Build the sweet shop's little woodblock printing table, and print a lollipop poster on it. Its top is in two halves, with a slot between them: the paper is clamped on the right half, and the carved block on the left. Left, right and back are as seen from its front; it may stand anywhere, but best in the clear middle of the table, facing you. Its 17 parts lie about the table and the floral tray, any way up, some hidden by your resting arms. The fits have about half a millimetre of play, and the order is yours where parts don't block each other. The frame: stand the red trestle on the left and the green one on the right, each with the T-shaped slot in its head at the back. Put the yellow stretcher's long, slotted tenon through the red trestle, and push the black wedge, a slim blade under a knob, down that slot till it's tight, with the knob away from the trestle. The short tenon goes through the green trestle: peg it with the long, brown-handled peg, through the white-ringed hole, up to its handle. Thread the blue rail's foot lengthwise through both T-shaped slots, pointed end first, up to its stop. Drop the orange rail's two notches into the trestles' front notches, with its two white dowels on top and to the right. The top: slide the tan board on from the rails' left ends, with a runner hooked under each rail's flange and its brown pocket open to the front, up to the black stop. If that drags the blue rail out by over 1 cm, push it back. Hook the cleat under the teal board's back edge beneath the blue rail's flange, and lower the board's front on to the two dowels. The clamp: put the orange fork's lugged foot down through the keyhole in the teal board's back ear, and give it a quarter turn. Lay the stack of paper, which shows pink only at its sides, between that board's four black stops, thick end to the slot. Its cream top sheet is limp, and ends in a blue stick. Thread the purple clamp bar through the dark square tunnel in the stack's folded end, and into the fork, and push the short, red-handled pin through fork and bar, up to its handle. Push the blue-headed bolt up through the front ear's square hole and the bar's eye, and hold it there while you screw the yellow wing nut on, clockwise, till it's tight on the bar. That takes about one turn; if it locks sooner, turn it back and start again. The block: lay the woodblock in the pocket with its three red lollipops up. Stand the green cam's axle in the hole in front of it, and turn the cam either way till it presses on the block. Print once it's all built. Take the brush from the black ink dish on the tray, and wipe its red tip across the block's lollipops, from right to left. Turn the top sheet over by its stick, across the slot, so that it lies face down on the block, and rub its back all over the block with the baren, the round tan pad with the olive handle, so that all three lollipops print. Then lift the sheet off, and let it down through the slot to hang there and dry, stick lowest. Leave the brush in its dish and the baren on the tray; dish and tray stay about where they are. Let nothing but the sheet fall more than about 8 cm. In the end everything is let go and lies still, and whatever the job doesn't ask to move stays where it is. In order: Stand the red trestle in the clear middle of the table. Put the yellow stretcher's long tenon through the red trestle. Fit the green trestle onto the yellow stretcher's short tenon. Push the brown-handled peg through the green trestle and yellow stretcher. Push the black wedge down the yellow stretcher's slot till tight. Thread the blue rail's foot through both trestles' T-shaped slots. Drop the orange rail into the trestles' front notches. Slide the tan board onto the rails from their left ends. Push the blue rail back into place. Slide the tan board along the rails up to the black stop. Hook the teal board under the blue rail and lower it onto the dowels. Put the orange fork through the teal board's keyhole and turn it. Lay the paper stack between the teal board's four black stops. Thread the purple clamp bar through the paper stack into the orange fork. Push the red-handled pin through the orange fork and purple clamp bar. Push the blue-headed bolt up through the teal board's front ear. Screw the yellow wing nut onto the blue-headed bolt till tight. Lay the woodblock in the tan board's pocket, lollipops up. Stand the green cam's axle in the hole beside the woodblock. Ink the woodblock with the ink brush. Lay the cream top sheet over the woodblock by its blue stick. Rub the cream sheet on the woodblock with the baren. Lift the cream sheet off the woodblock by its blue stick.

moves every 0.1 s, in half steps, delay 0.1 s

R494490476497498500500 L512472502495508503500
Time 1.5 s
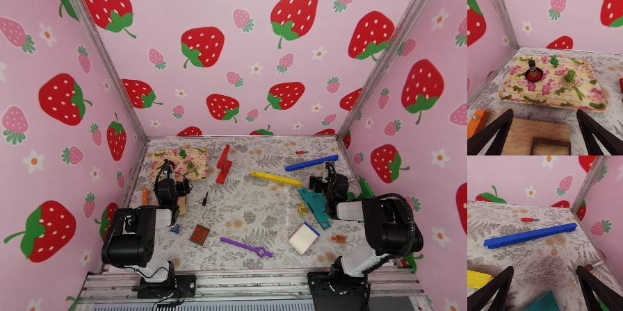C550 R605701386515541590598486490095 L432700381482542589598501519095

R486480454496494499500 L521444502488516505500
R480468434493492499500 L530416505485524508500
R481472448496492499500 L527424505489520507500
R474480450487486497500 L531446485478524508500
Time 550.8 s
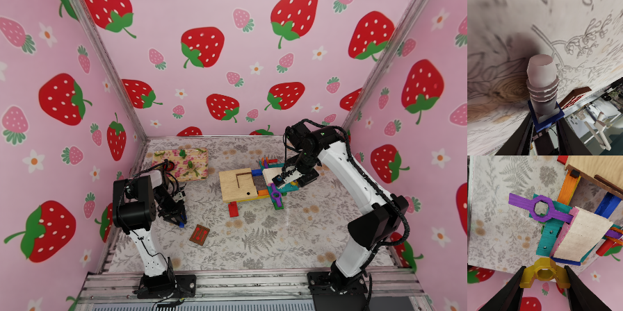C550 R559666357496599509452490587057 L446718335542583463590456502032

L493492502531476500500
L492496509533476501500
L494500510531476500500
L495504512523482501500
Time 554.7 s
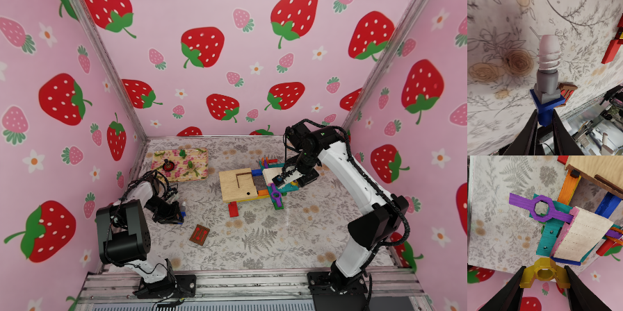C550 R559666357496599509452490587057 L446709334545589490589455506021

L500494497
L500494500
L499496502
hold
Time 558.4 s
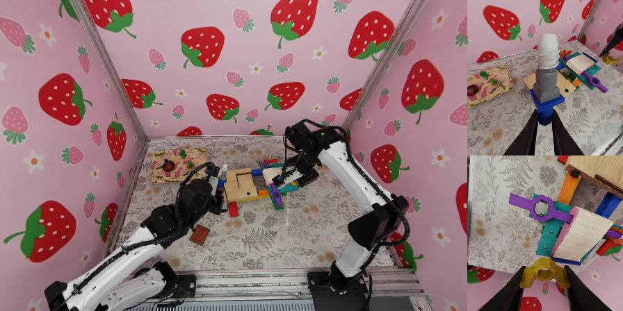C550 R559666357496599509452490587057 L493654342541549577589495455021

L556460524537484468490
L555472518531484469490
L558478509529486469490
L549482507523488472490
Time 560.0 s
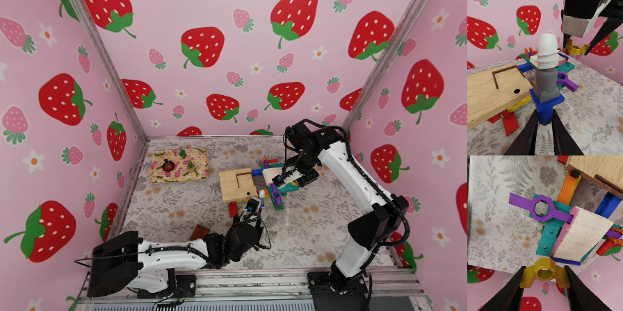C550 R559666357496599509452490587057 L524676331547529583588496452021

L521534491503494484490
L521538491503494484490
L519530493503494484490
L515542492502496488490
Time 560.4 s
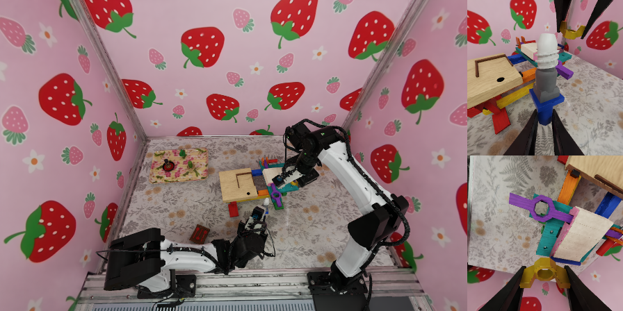C550 R559666357496599509452490587057 L528686328548531582587497450021

L514544493502496486490
L512534495502496486490
L511546493501496490490
L511548493499498489490
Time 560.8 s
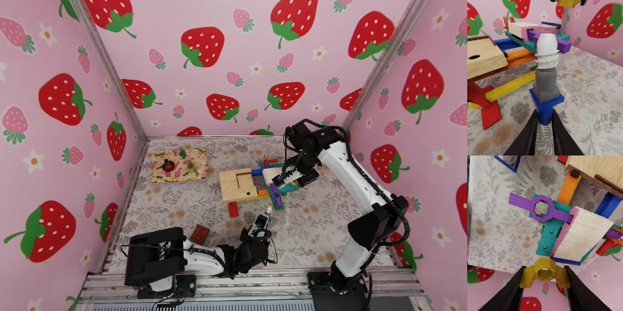C550 R559666357496599509452490587057 L530695326548534581586499449021

L509538495500496487490
L505548497501498490490
L508552496499498489490
L506536500499498489490
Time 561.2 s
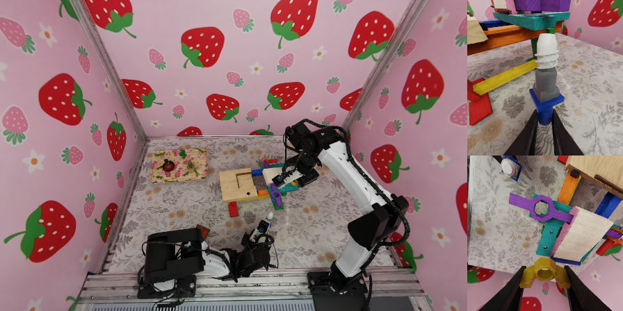C550 R559666357496599509452490587057 L532706325548537580586501448021

L509514518506490484490
L515488538514484478490
L522480555518478476490
L524476562522476477490
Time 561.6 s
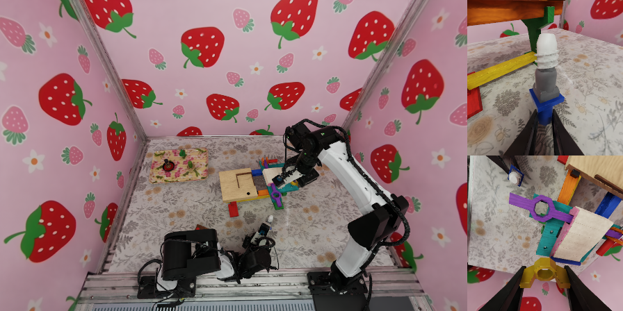C550 R559666357496599509452490587057 L534711326546536581586502450021

L519468568523474475490
L514468564525474477490
L507470550520478480490
L502472544518480481490
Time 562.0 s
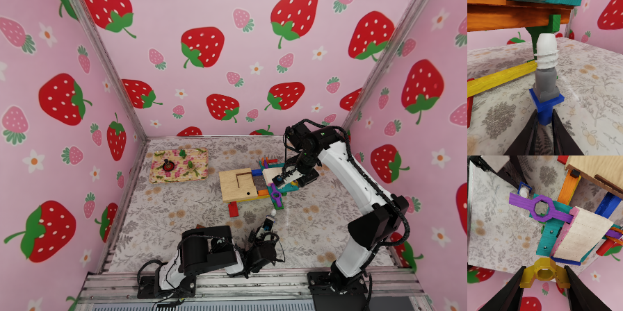C550 R559666357496599509452490587057 L538711334541527587591501457021

L499474538515482482490
L496480533513484485490
L494484532512486486490
L495482530512486486490
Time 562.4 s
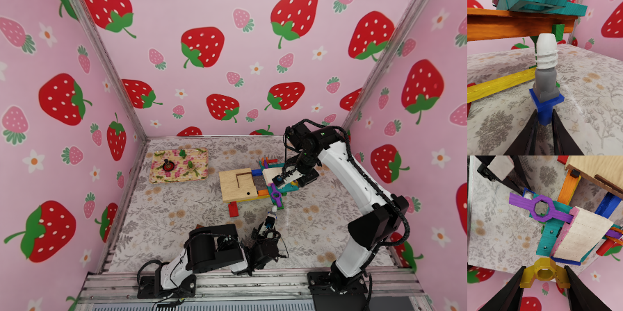C550 R559666357496599509452490587057 L540709337538522590592500461021

L495484530512486486490
L494486529512486486490
L494486529512486486490
L492486528510486488490
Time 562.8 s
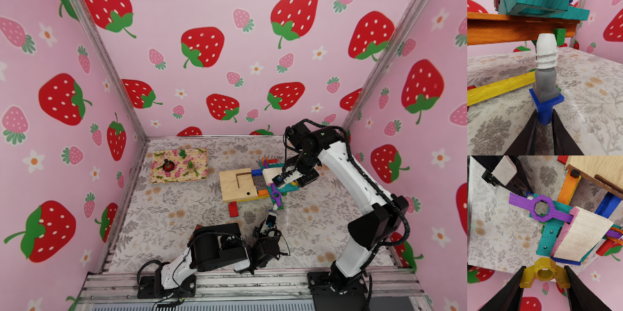C550 R559666357496599509452490587057 L541709339536518592593500464021

L491486524510488488490
L489486519507490488490
L487490515506490490490
L487490515506492490490
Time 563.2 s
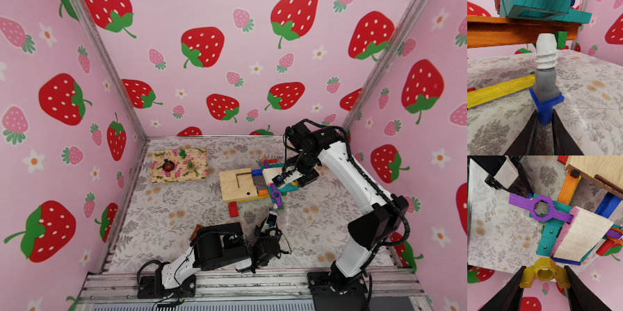C550 R559666357496599509452490587057 L542709340535517592594500465021

L487490515506492490490
L487492515505492491490
L488492511503492490490
L492490506502496491490
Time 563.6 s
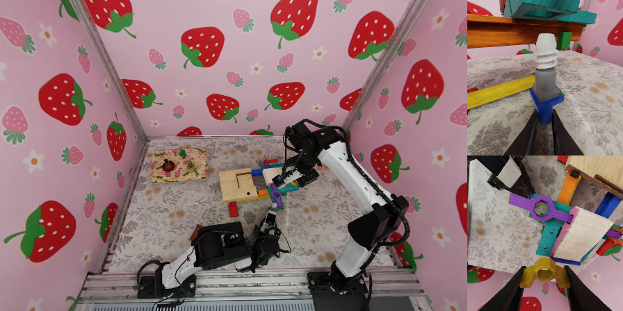C550 R559666357496599509452490587057 L541709342532515594595499468021

L497490503502498491490
L499496502
hold
L498504499
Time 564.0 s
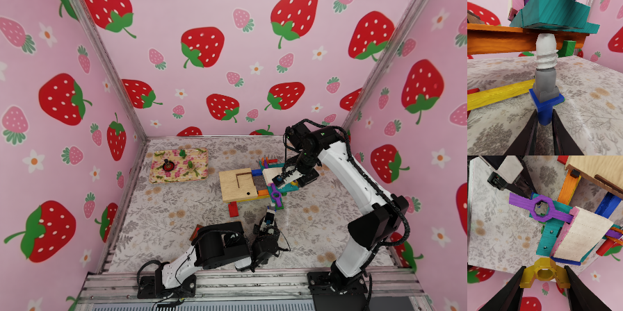C550 R559666357496599509452490587057 L540707343532512594595496469021

L498504499
L498504499
L498504499
L498504499
L498504499
L498504499
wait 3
L503502505502498501490
L507502511503496500490
L507500514
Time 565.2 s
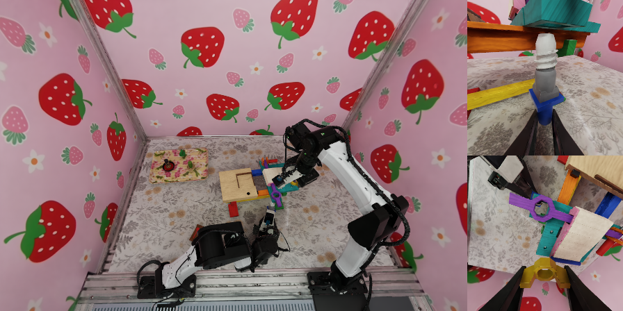C550 R559666357496599509452490587057 L540708343531513594595497469021

L510494516505494497490
L513486519507494495490
L513486519509494495490
L510484513507494495490
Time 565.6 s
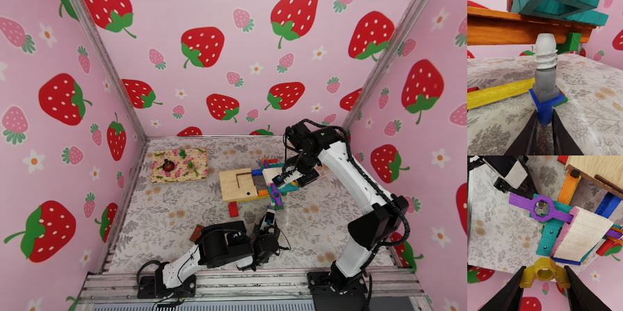C550 R559666357496599509452490587057 L541709345529512595596497471021

L506484508505496497490
L505482504504498495490
L507482504504498495490
L507482504504498495490
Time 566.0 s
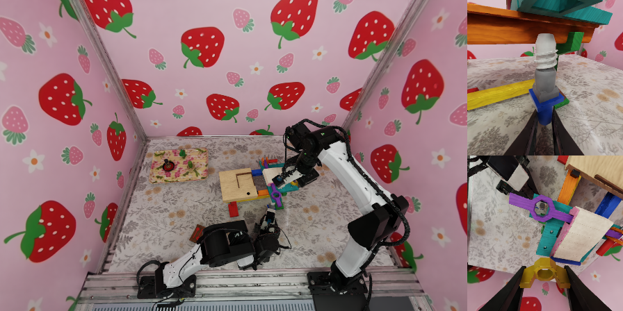C550 R559666357496599509452490587057 L541709345528511595596497472021

L506484502
L503490503
L500496500
hold
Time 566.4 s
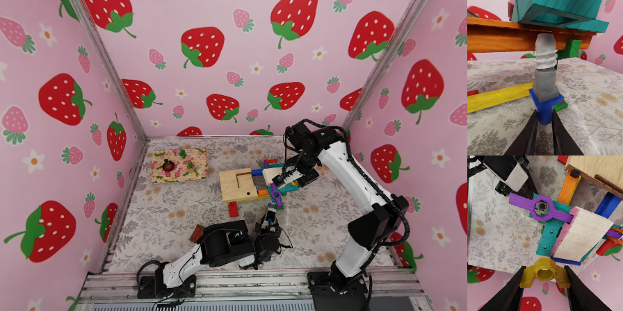C550 R559666357496599509452490587057 L542708346528509596596496473021

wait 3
L501496498500504503490
L501494498500506506490
L503490497500508506490
L503488497500510506490
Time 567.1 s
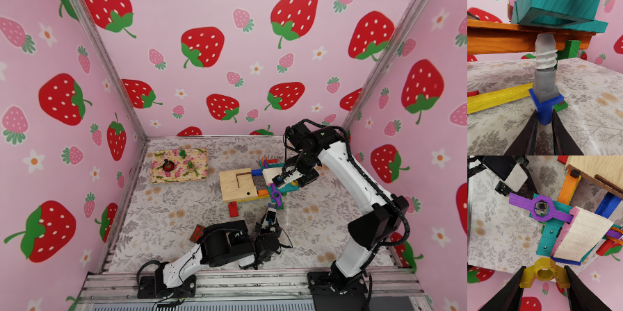C550 R559666357496599509452490587057 L542708346528509596596498472021

L501484498502508504490
L501478498502506501490
L503470500504504498490
L502468501504504495490
